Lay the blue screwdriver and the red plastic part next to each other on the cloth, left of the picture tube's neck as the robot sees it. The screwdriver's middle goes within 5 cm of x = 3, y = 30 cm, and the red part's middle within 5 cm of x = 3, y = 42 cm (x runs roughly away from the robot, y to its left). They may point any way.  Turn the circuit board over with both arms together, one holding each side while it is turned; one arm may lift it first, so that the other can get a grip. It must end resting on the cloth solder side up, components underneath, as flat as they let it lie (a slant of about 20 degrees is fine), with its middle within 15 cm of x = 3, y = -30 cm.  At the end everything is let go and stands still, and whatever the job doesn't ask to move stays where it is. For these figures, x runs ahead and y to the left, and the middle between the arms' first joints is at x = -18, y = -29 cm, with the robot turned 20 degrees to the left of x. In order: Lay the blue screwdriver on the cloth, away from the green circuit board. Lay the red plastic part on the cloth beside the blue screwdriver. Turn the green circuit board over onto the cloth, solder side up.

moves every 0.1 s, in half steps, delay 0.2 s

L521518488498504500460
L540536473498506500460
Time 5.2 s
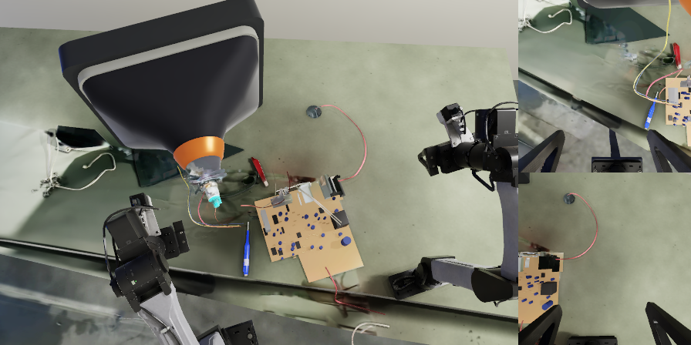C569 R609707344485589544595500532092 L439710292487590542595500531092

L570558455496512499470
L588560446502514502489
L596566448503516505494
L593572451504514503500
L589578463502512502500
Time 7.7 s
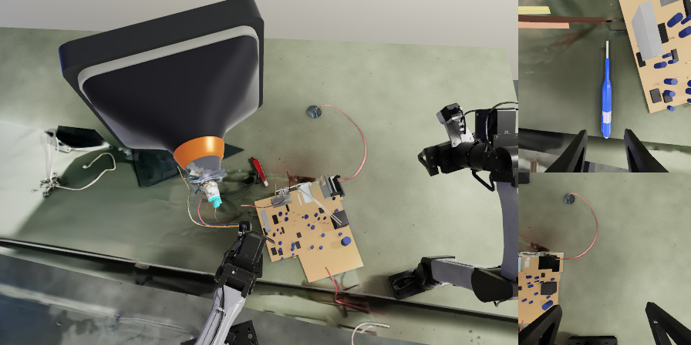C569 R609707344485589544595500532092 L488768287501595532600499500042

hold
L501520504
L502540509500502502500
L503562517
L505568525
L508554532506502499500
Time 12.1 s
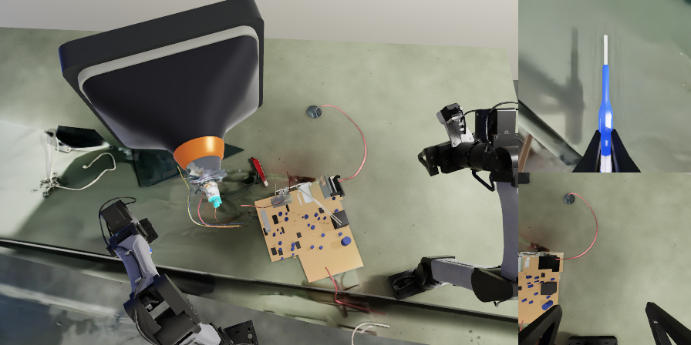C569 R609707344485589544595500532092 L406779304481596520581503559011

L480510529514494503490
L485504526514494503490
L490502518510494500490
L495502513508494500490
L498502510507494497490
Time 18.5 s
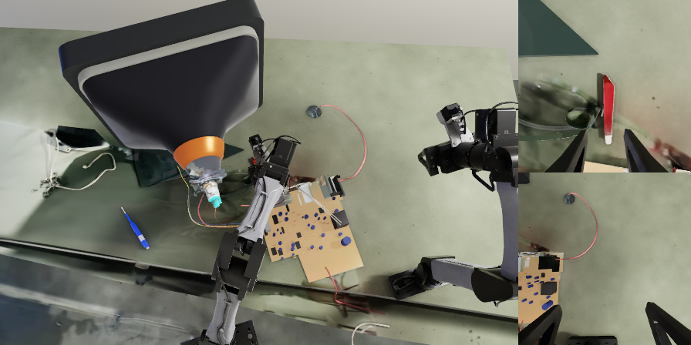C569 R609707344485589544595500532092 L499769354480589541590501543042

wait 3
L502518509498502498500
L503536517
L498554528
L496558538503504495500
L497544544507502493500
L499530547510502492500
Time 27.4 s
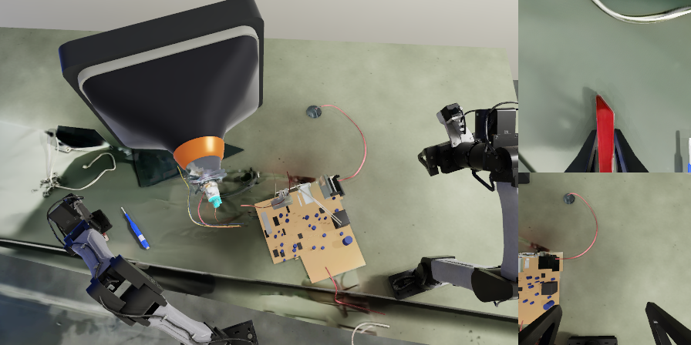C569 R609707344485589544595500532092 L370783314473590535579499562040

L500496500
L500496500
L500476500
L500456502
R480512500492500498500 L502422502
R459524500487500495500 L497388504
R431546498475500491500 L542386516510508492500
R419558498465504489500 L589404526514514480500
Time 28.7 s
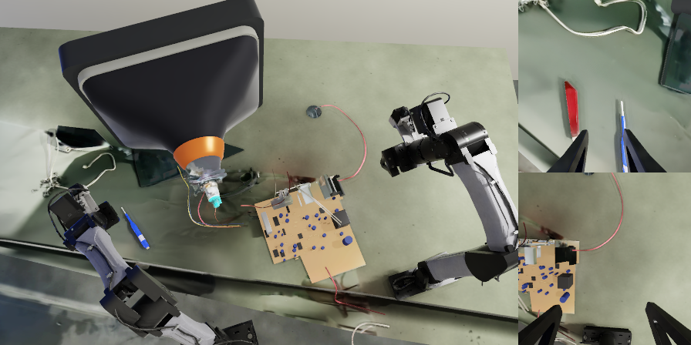C569 R587720345488597522592502539092 L388766318487590542584487553040

R423566487463512480500 L696490500517522444500
R428570484461510480500 L695486492518522442500
R429572480461510480500 L694484490518522442500
R434580475461508482500 L691482485518520438500
R434584471460508484500 L689480483518520438500
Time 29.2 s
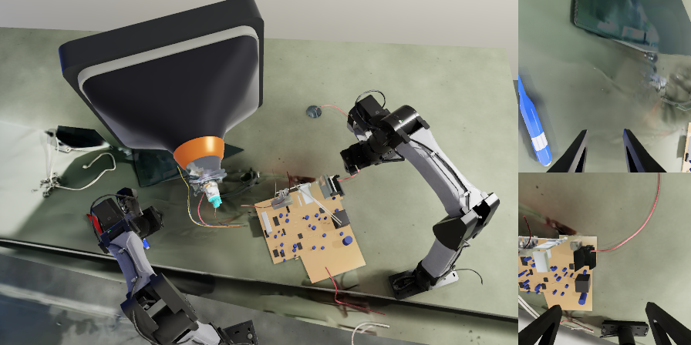C569 R566736347498600501593502537092 L429769315525585546582456538040

R453582468466506485500 L687474484519520434500
R469578469472506488500 L685468484520520433500
R490562469480506490500 L686462488518520428500
R499554473487506493500 L686456490519522424500
R504542478489504494500 L664448516519522426500
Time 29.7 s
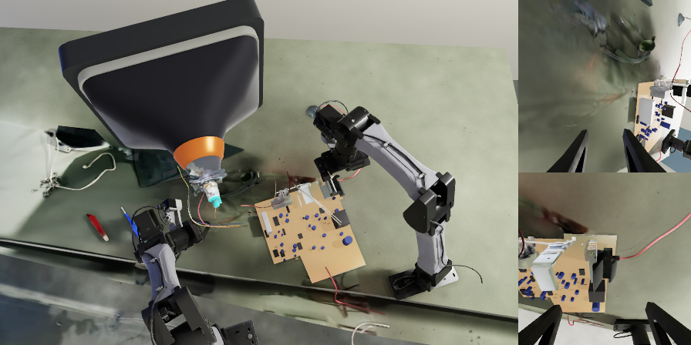C569 R555751345504599486593502536092 L465770308558569544565429526040

R502526482491502496500 L641440538518522432500
R499510485495502497500 L604440551518520442500
R501508484493502496500 L583452543512518451500
R504508482493502495500 L550472524505512462500
R506508481491502494500 L531480510503508474500
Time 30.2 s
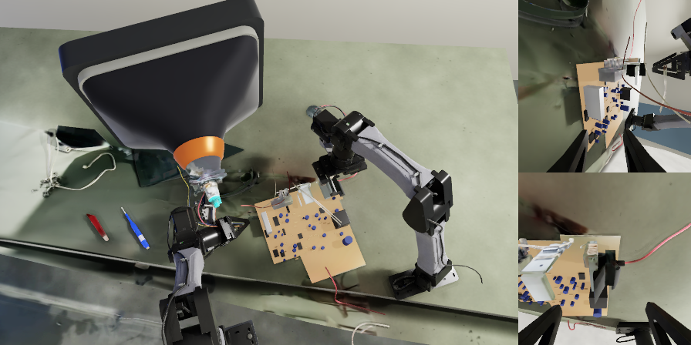C569 R555755344504599484594502535092 L489764311580544540543411512040

R505508483493502495500 L518488502500506482500
R507508483493502495500 L515494497499506485500
R509506487493500495500 L515496495498508487500
R508502491495500497500 L516498493498508487500
R507502493 L514500493498508489500
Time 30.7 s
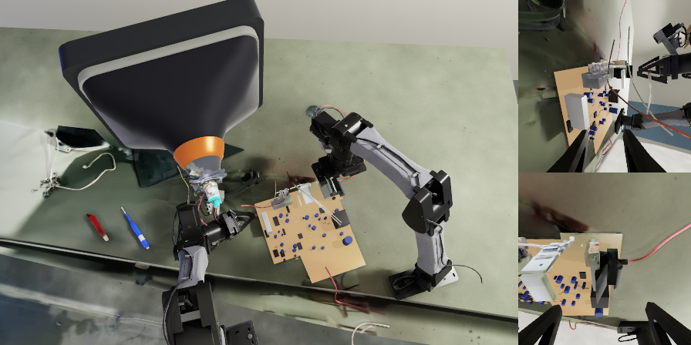C569 R555756343505598483594501534092 L493761315584536541535407509040

R505502495 L509500496498506491500
R505502497 L505500497
R504502499
hold
hold
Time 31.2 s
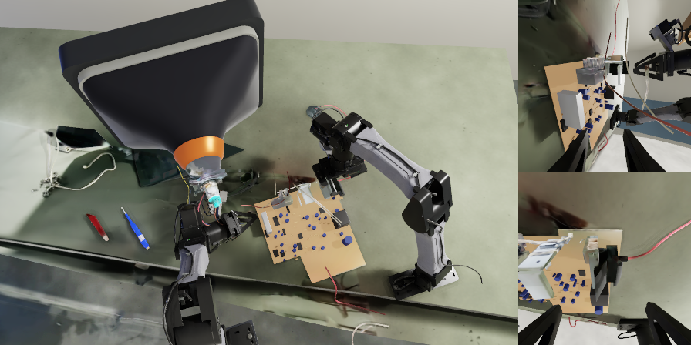C569 R556756342506598481594501534092 L495762314587532537530405509040

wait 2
R505526497
R508548491500502498500
R504570491
R491572502511502508500
R482558517516504513500
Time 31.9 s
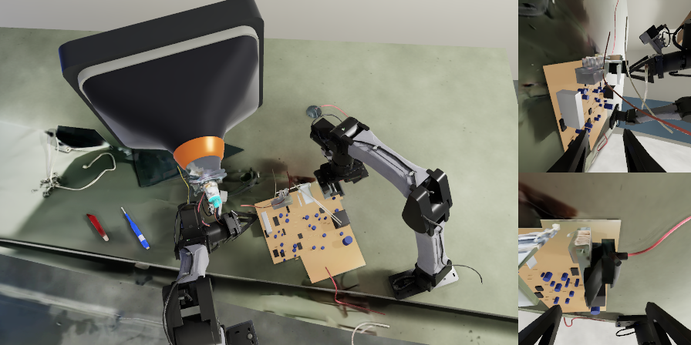C569 R560764337512596474594498534092 L495762314587531537530405509040

R475544522519502516500
R472524527519502516500
R475514526518502514500
R475500524518502514500
R477494522514502511500
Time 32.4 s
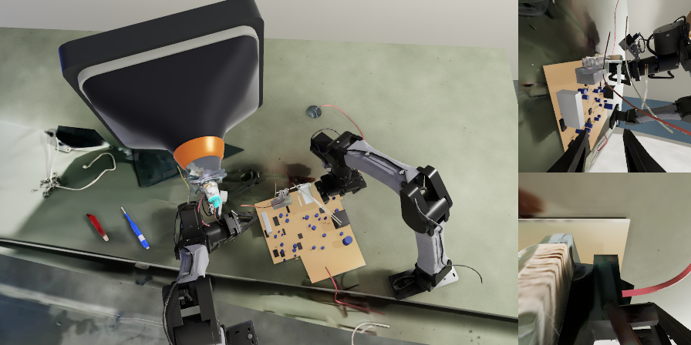C569 R561776335512596474594498534092 L495762314587531537530405509040

R480492520514502511500
R480492520514502511500
R480492520514502511500
R480492518513502509500
R480492518513502509500
R480492518513502509500
R482492517513502509500
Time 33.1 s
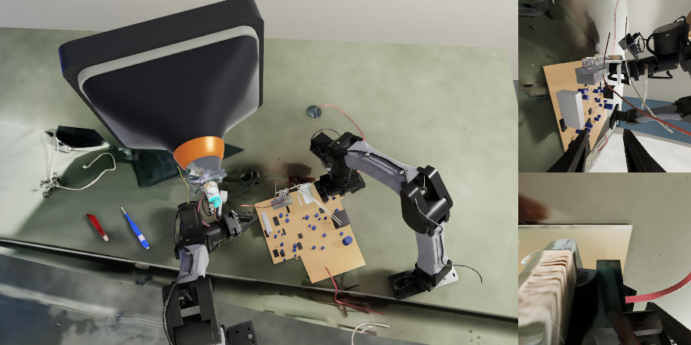C569 R560776336510596475594499533092 L495761314587531537530405509040

R488490510509500506500
R495488505505500503500
R498486502
R500486502
R500488500
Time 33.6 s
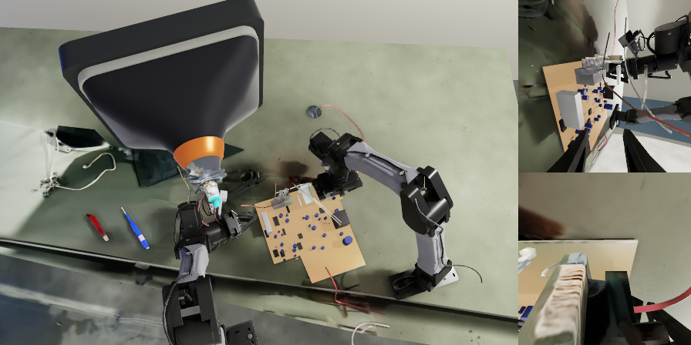C569 R558777338507598480595500533092 L495761314587531537530405509040

R502494500
R502496498
hold
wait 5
R502498500500500500460
R500498500500500500460
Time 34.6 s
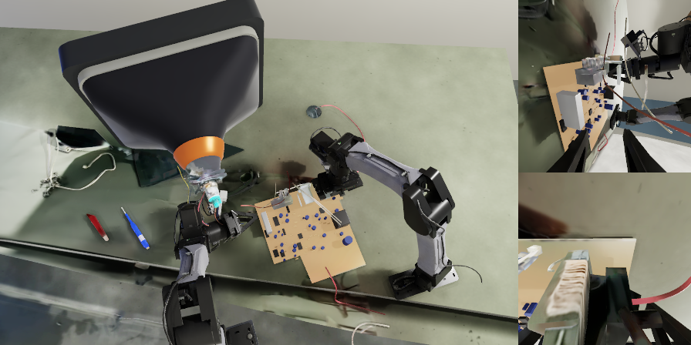C569 R558776338506598480595501532092 L495761314587532537531405509040

R500498502500500500460
R498498502500500502460
R498498502500500502460
R498498502500500502460
R498498502500500502460
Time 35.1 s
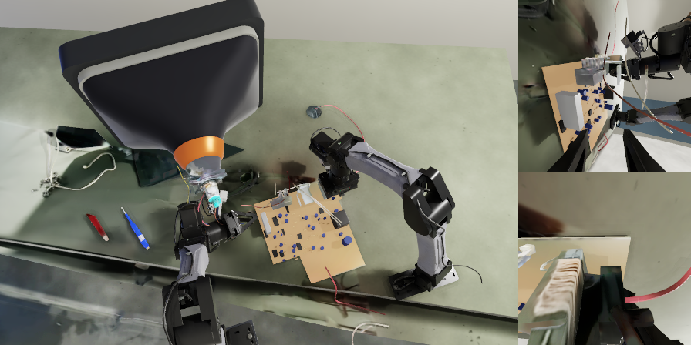C569 R558776338507598481595499533053 L495761314587532537531405509040

R498498502
R498498502
R496498501
R496498501
R496486501
R498472502
R511452508502500502490
R522434513
R553424523505500505490 L513496517503502496500
R579416532509498506490 L526492534505506493500
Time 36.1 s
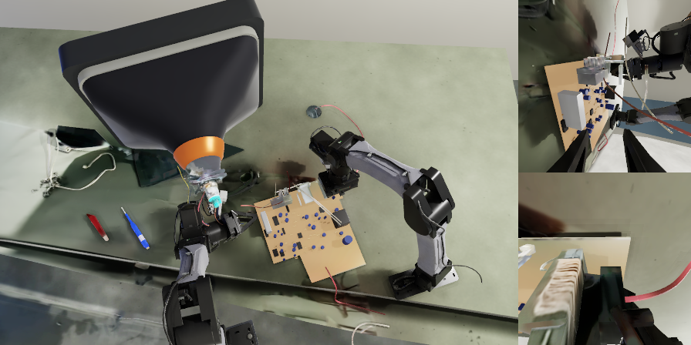C569 R559774339508598481595499532053 L495762314587532537531405509040

R596416540513496509490 L547484562509510487500
R605426537513494507490 L557474585514512482500
R604442531511490504490 L562464596520512480500
R603452525507488504490 L562456598523510478500
R602454522505488503490 L567450593525512476500
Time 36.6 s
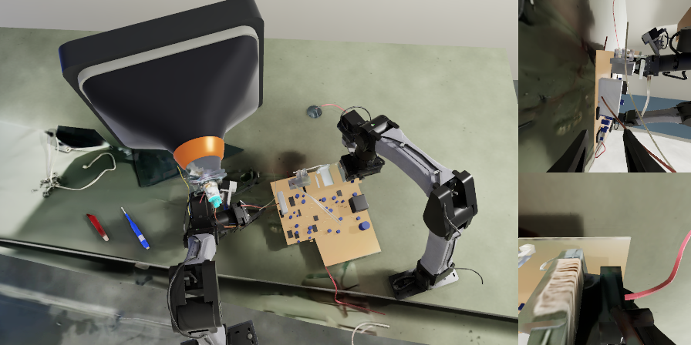C569 R574761348503599488596500527053 L502763323590528533527404508040

R599450526507488504490 L572448590525514474500
R587450523509488504490 L571450573525516474500
R575448523511486506490 L568454556523516476500
R551450520511486506490 L554458535520514480500
R537450520511488506490 L545462521518512481500
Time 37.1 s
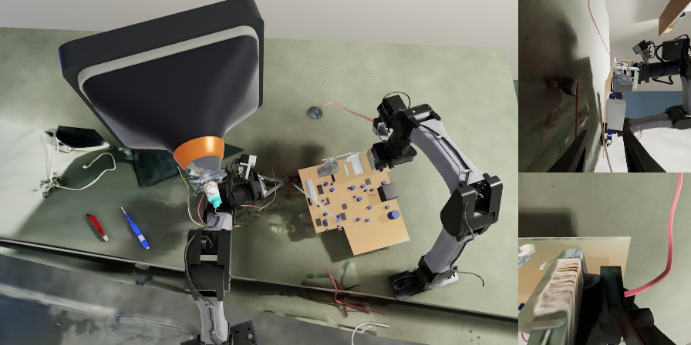C569 R595755355503600491596500527053 L516761341595514528516401497040

R516458513511490506490 L525468507513508486500
R505466505509490506490 L512474500510506490500
R500472500507492505490 L503478496509504494500
R498474500505494505490 L501482496509504496500
R498474500505496505490 L501488496507504497500
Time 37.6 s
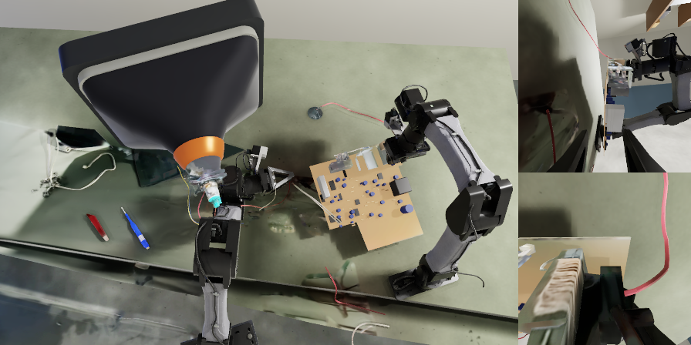C569 R601752358502600494595500530053 L523757345597505524508401491040

R498474502507496505490 L501490496507502497500
R498476502507498505490 L500492498507502497500
R496482501505498505490 L500494498
R495492503
R493502503
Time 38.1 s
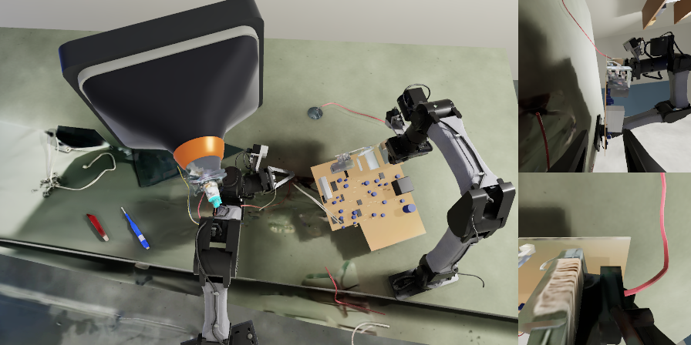C569 R602748357501600496595500532053 L523756345597503523506401488040

R496506501
R496506501
R498506502
R498506502
R500506502
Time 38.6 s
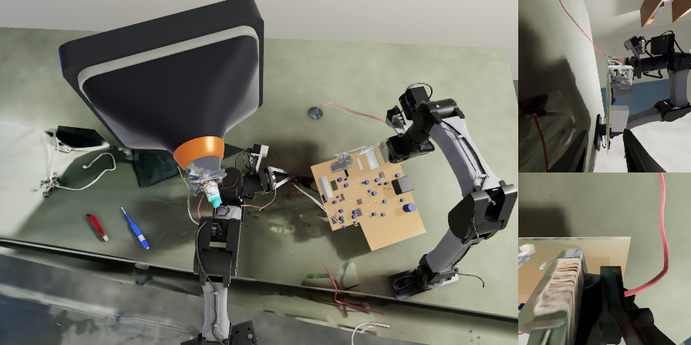C569 R601748357500600497595501533053 L523755345597502523506401487040

R500506502
R500506502 L520498504
R500506502 L542494506
R500506502 L567490511500498502500
R500506502 L582492516
R500506502 L582498527497492504500
R500506502 L577506534495490503500
R500506502 L560516534495488503500
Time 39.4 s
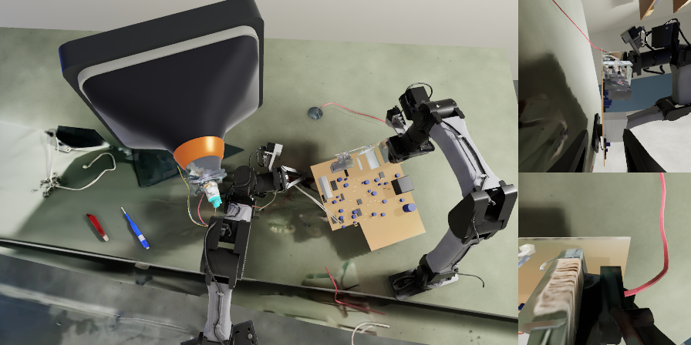C569 R601748357500600497595501533052 L535752344598502518504401484040

R500506502 L549522532493488505500
R500506502 L533522527493488505500
R500506502 L524516525495488505500
R500506502 L512514521497488504500
R500506502 L505514517497490504500
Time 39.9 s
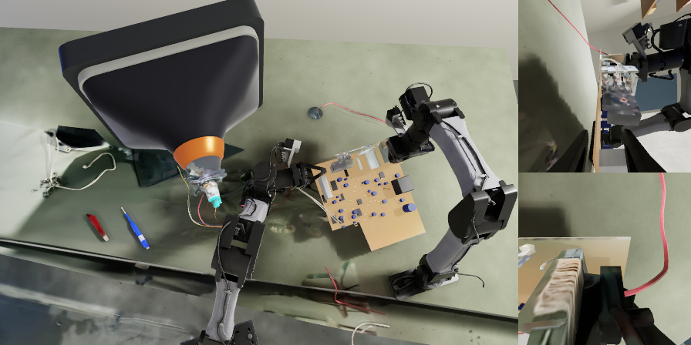C569 R601748357500600497595501533052 L547752347598502518505401484040

R500504502 L501514516497492504500
R500504502 L501512515497492504500
L501510515497492504500
L500512512497492504500
L500508510500494502500
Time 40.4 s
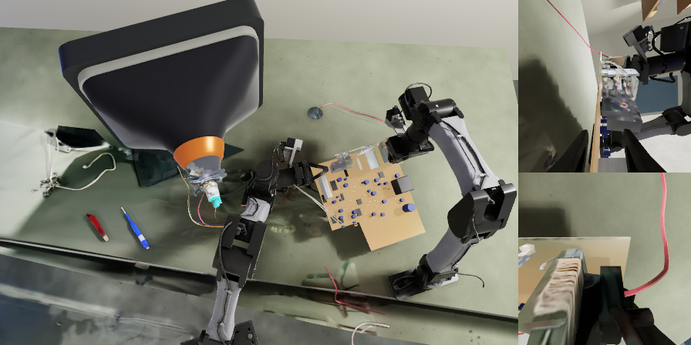C569 R601748358500600496595501533052 L548752348598502520505401485040

L501506506
L502504502
hold
hold
hold
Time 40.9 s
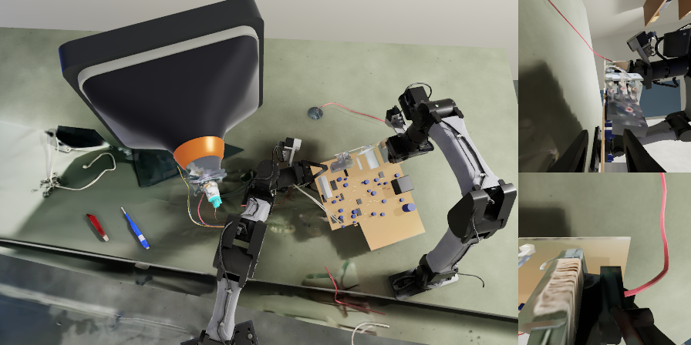C569 R601748358500600496595501533052 L548754350597504523507401486040

hold
hold
L500500498500502500460
L500500498500502500460
L500500498500502500483
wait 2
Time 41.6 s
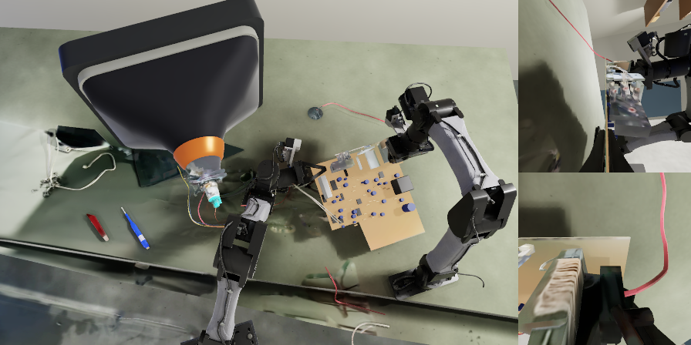C569 R601748358500600496594502533052 L548754350597504523507401486003

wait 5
R502490502508500500490 L501486504508500502497
R501480506516500501490 L500476508516500503497
R504458513532498504490 L501454515532498504497
R505438517548498505490 L502434519547498507497
R507418518560496508490 L505414517560496508497
R504404519564496507490 L505404515564494507497
R503400517566492509490 L505398507564494509497
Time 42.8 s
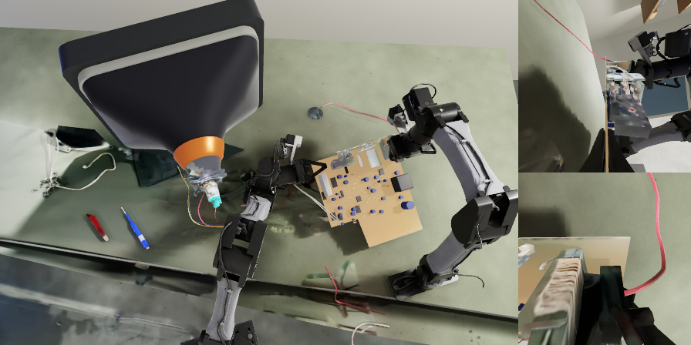C569 R601745359498600507595500532052 L548751352597503524510404475004

R503400517566490509490 L503396507566492509497
R500396518567488509490 L501394504568490507497
R496392520570486508490 L499390504570488508497
R494388519572486508490 L498388502572486506497
R493382517574486509490 L496384499574486507497
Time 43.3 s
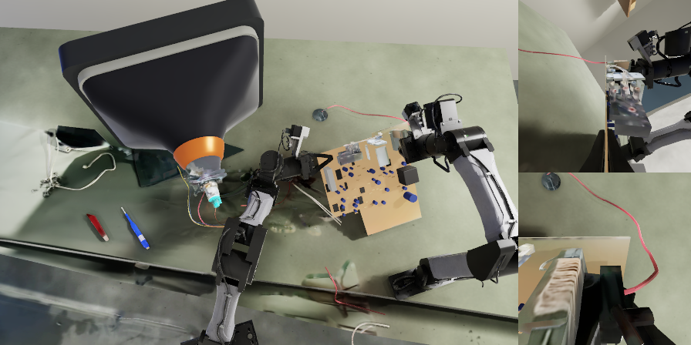C569 R604731359495591541595492531052 L550737353597499524513419443004

R493376515576486507490 L495380497574486507497
R491372515578484507490 L493374495576486507497
R489368512580484508490 L491372492578486505497
R488362510582484506490 L492370490578486505497
R484358507584484507490 L489366485581486504497
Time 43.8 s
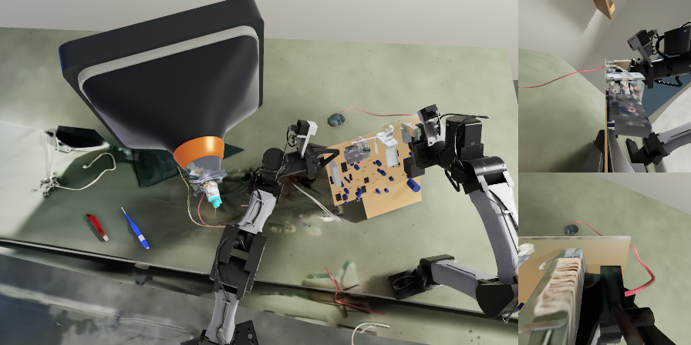C569 R606718356491574567594485529052 L552723352597494525517442420004

R483354505584484507490 L489362482581486504497
R484350499586484507490 L488360477583486504497
R483348495587484505490 L487358475583486502497
R484346489589486505490 L485354471586488501497
R483342482589486505490 L486352467586488501497
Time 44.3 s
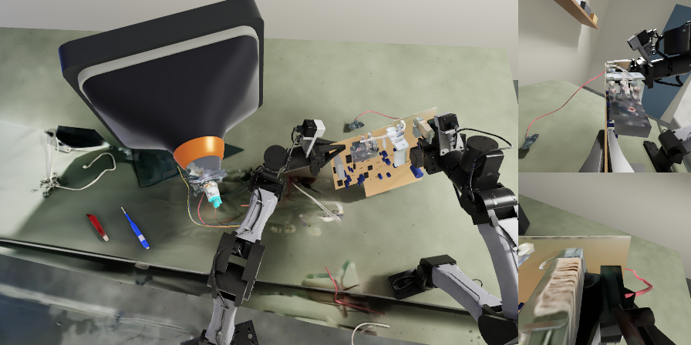C569 R607706353488552585595480525052 L553711350597490524519467407004

R484344476591486506490 L485348462586490499497
R486342469591488506490 L487346455586490499497
R485342462593488506490 L486342448586490499497
R484342456592488508490 L485338442586490499497
R488342449594488509490 L484334436588490499497
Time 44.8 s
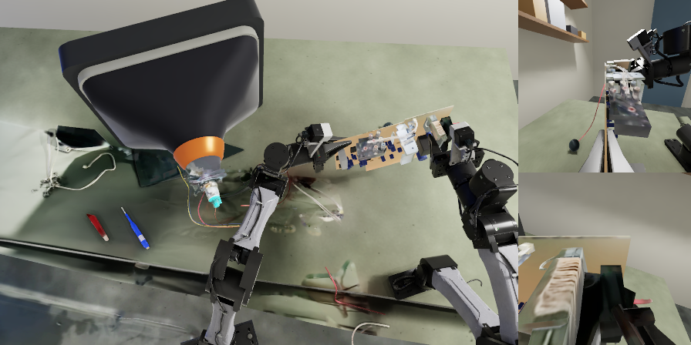C569 R608693349486518597595475518052 L554697347597485520521502402004

R489344441594488509490 L487332430588492497497
R491346435594490511490 L489334422588492497497
R492350427594490511490 L490334416588492499497
R494356419595492513490 L490334408590494500497
R497360412595492515490 L493334403590494500497
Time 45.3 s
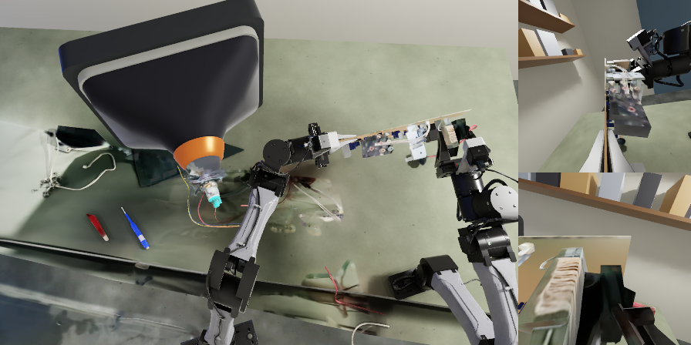C569 R608681344484485598596474511052 L553684343597483517522535409004

R500368406595494515490 L496340397590496500497
R503376401595494517490 L497344391588496499497
R506386399591496516490 L499354392584498498497
R508396398587496515490 L502362390578498499497
R510406398579498514490 L502374396570500498497
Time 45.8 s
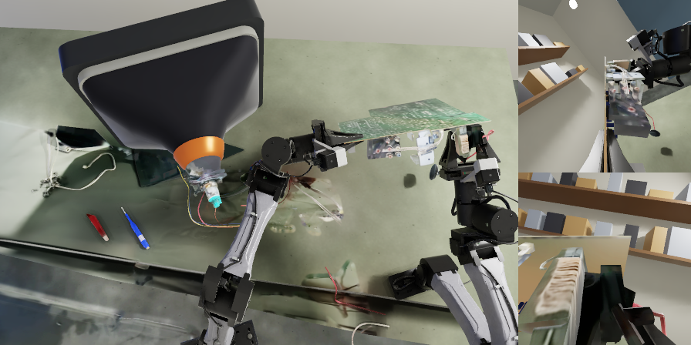C569 R608671338485453587597477505052 L553672336598483513521564426004

R509420406571498514490 L503388405562500498497
R509436416559498512490 L501404414550500496497
R507448424551498512490 L501414423542500496497
R507458434541496510490 L501426433534500494497
R505462442535496509490 L500430439526502493497
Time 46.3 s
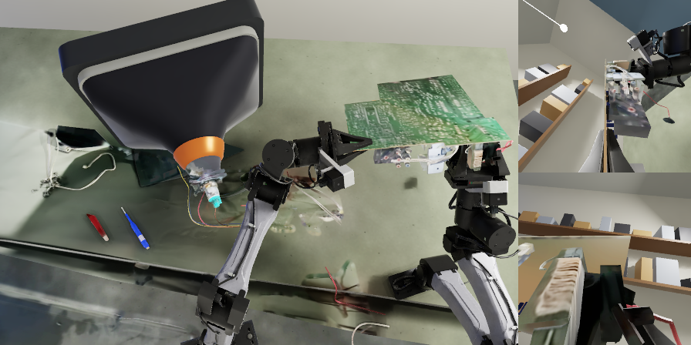C569 R609662329487429570598480498052 L554661327598483509519584448004

R506468448531496508490 L499436445522502492497
R505470452527496507490 L498438447520502494497
R505472452527496507490 L498440449518502493497
R504472452525496507490 L498440449518502493497
R505474456523496507490 L497444453516500493497
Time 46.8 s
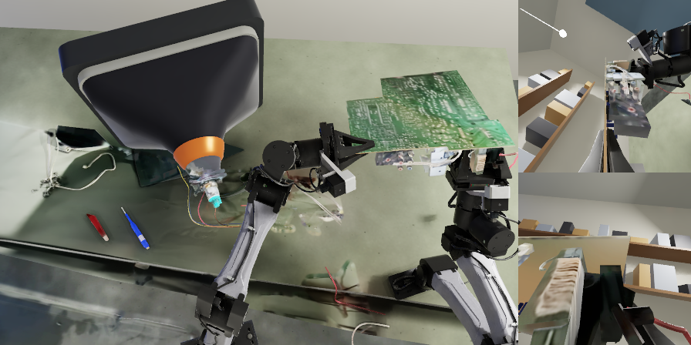C569 R609661328488426566598481497052 L554660326598483508518586452004

R503480464519496506490 L498452461511500494497
R503488474514498503490 L497462473507500493497
R500498490506500501490 L495472487503498495497
R497508504 L493482496
R496512511495500497490 L491484502
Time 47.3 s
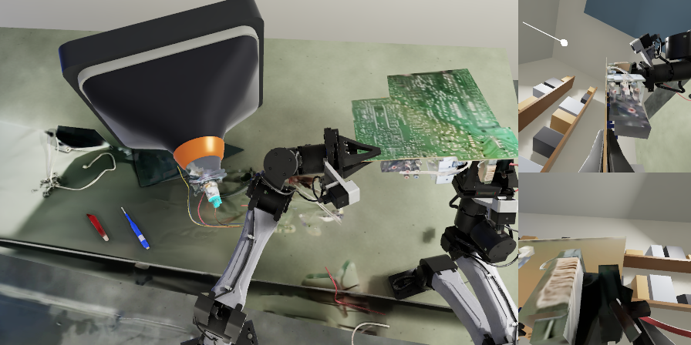C569 R610656321490418556599486496052 L555655319598482505518589458004

R495512513493500496490 L491486504
R493510513493500495490 L491486504
R493510513493500495490 L491486504
R493510513493500495490 L491486504
R493510513495500495490 L493486505
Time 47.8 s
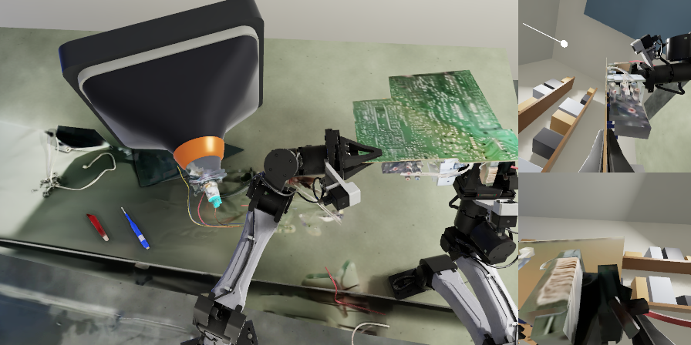C569 R610656321491417555599487496051 L555655319598482504518589457004

R494508509 L493486505
R494508509 L493488505
R495508507 L493488503503496496497
R495506507 L493488503503496496497
R495506507 L493488503503496496497
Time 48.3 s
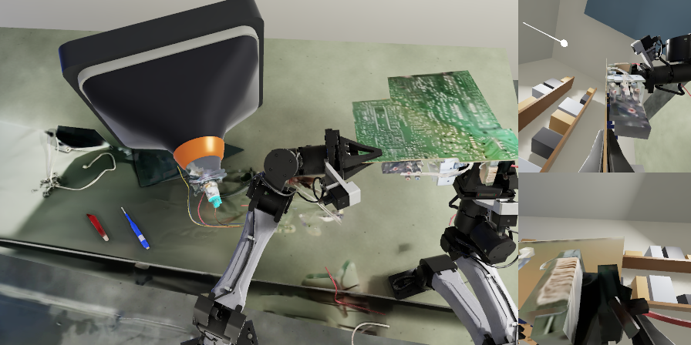C569 R610656321491417556599487497051 L555655319598482504518588457004

R493506507 L493488503503496496497
R493506505 L496488501505498497497
R493506505 L496488501505498497497
R493506505 L496488499
R495506505 L498488500
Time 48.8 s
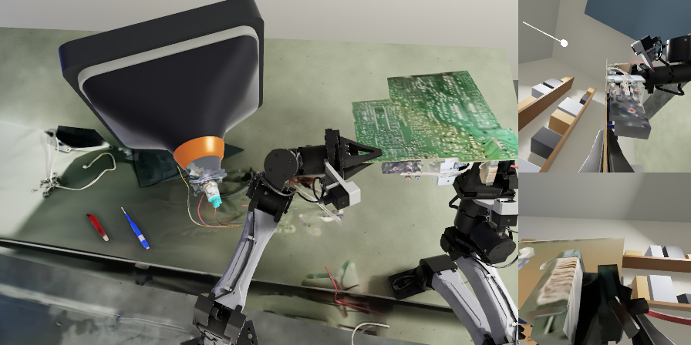C569 R610656321491417556599487497051 L555655319598482504518588456004

R493506505 L498488500
R493506505 L498488500
R493506505 L498488500
R495506505 L498488500
R493506505 L498488500
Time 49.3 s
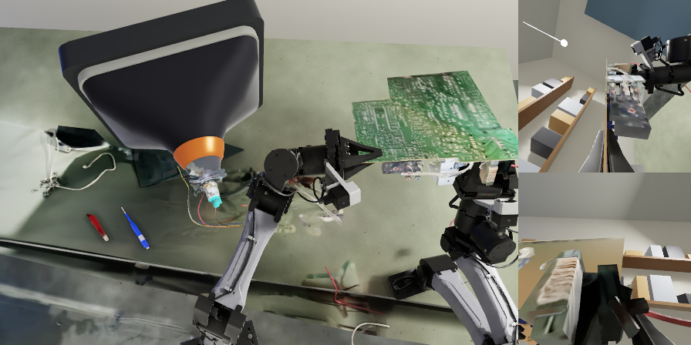C569 R610656321491418556599487498051 L556655319598482504518588456004

R493506505 L498488500
R493506505 L498490500
R493506505 L498490500
R496524501497502495516 L498490500
R497544495497502495516 L498492500
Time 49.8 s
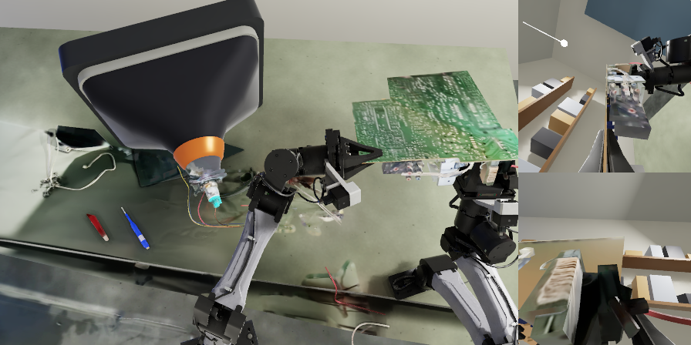C569 R611656321491417556599488498051 L556654319598482504518588456004

R499568484497502495514 L498494502
R525558464502506509500 L501514504
R540542441509510518500 L507534507496502507496
R547530428512512521500 L509542508492502509496
R529520428514508513500 L509542508492502509496
